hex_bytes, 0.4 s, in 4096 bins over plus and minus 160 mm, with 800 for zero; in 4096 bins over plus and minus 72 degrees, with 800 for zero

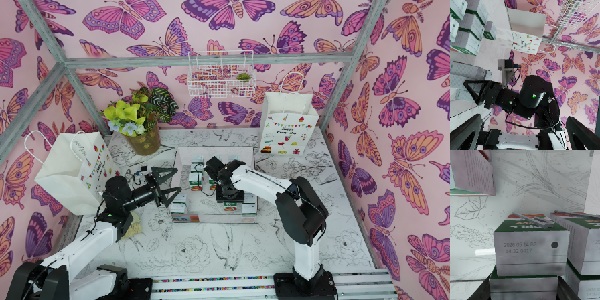R 17 842 429, 3 98 19, 100 -3 -2, 50. L -170 684 415, 84 9 54, 0 -98 18, 92. Camera 919, -1 78 62, 100 1 0

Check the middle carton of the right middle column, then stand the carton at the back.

82A7FF36981C7FB80994180080080080080080000B
